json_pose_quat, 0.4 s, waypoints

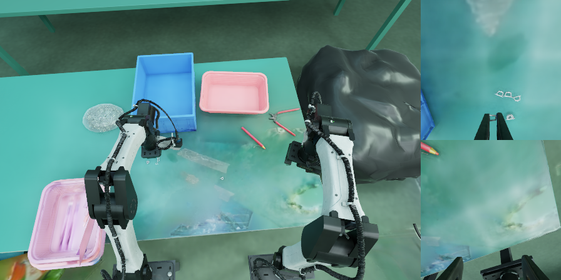R 292 -298 174, 0 1 -100, -42 -91 -1, 59. L 429 195 52, 7 -1 -100, -100 -2 -7, 8. Camera 47 -16 899, 44 -1 -90, -6 -100 -2
{"right": {"position": [0.292, -0.298, 0.174], "rotation": [0.005, -0.977, 0.215, 0.003], "gripper": 0.059}, "left": {"position": [0.429, 0.195, 0.052], "rotation": [0.019, -0.713, 0.701, -0.027], "gripper": 0.008}}

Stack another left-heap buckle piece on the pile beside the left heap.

{"right": {"gripper": 0.060}, "left": {"position": [0.426, 0.200, 0.056], "rotation": [0.011, -0.802, 0.597, -0.026], "gripper": 0.004}}
